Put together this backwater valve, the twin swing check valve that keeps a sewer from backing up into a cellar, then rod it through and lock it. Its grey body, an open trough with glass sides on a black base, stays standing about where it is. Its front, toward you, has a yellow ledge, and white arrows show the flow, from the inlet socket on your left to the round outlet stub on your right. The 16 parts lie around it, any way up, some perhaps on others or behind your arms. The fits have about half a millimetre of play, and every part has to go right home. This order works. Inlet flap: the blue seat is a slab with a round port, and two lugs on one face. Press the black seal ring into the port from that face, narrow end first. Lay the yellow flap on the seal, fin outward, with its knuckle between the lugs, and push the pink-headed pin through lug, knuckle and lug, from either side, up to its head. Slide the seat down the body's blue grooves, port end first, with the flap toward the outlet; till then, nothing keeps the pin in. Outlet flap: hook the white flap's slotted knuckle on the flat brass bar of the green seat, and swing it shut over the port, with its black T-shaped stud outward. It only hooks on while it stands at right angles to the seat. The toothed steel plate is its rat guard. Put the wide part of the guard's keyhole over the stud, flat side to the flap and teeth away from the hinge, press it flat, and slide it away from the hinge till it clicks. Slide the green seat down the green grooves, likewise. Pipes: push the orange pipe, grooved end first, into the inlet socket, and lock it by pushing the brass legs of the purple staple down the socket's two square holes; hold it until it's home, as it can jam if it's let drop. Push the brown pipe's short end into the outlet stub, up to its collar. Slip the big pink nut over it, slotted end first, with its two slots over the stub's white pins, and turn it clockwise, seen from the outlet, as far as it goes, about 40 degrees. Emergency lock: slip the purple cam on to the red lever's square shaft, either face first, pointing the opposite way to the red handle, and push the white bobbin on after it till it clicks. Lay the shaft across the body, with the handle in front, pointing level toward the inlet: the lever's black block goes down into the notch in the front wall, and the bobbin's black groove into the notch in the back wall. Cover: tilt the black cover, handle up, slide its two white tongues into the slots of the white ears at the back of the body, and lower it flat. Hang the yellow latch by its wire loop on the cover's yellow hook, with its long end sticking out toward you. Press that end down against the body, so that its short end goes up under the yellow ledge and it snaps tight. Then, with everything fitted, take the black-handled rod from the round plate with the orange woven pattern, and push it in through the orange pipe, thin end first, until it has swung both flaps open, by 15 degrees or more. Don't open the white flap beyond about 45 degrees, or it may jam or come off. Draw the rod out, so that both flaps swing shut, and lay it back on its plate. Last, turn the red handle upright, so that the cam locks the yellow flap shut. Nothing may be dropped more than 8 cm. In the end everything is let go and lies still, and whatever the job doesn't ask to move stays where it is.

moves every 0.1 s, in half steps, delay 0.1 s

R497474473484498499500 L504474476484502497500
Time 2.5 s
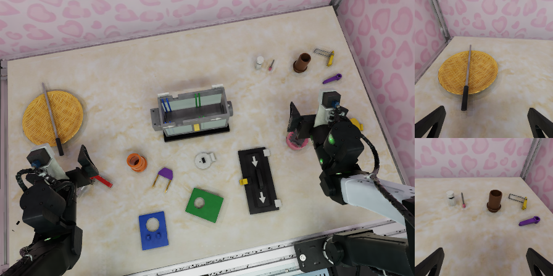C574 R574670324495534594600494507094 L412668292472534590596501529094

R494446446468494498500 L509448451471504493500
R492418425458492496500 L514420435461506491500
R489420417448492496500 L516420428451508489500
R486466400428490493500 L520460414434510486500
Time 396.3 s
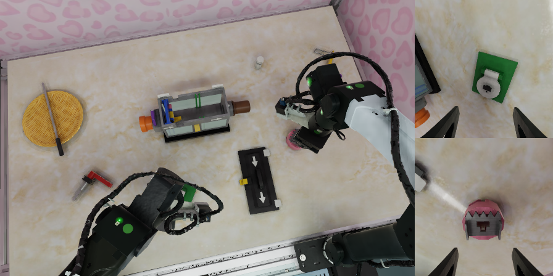C574 R574680301505600500556497583061 L481675261519594529485532406061

R494528499499500508500
R494526499499500508500
R494522497499500506500
R497522495497500506500
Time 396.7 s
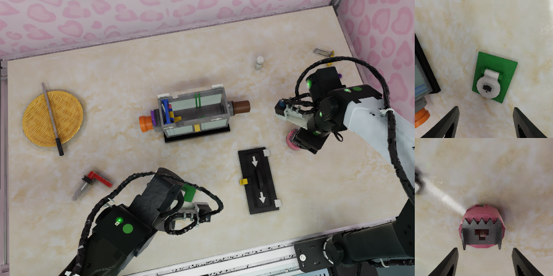C574 R574683301503600501556497583061 L481675261519594529485532406061

R497522495
R495520495497498506500
R495516493497498506500
R495510493
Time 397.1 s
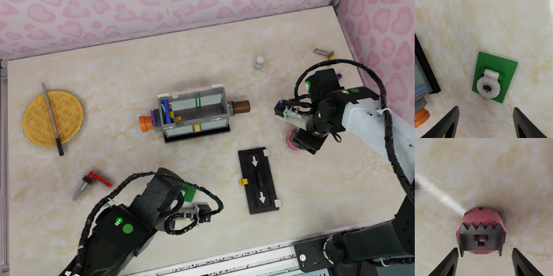C574 R574685302503600502556497583061 L481675261519594529485532406061

R495510493
R496510491497500506500
R498508491
R497504495
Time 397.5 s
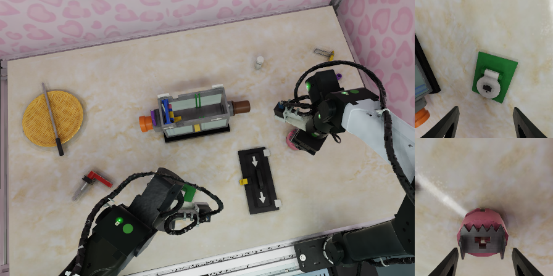C574 R574686301502600501555498583061 L481675261519594529485532406061

hold
hold
hold
hold
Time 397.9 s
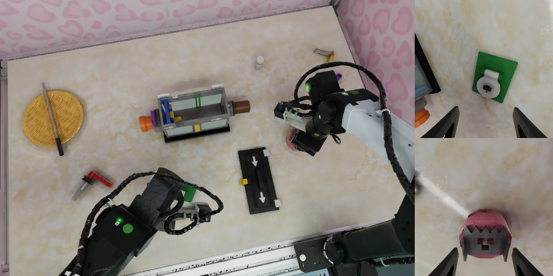C574 R573686301500600500556499583061 L481675261519594529485532406061

hold
R502500500500500500473
R502500500500500500473
R502500500500500500485
R500500500500500498490
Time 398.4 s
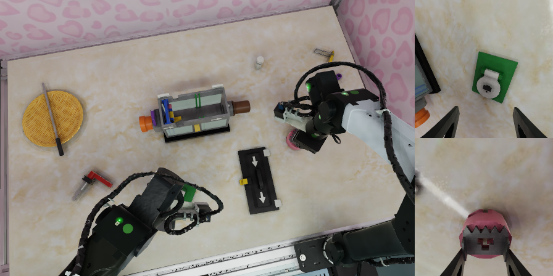C574 R573686301500600500556500583045 L481675261519594529485532406061

R500500500500500498490
R502500500500500500490
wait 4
R500488500 L507486475504494503460
R500476500 L513472450509490504460
R500464500 L516460428513486505460
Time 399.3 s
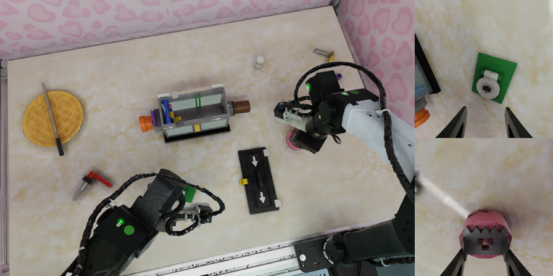C574 R573686301500600500555500583045 L483674260519593530485533407033

R481450492 L505458420513478506478
R461440489502498500490 L492468421510472510491
R446434482504496501490 L488476422510470514500
R456444486 L479486451508474514500
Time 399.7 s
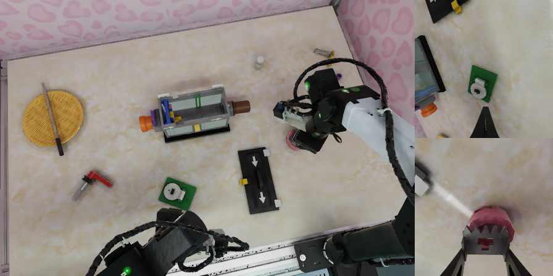C574 R572684300501600498555501584045 L489666248521591537487540409000

R449454480 L482476456512472510500
R438462474504502501490 L488462457515470509500
R418462469504500501490 L498448443519472508500
R437464480 L493458462515476505500
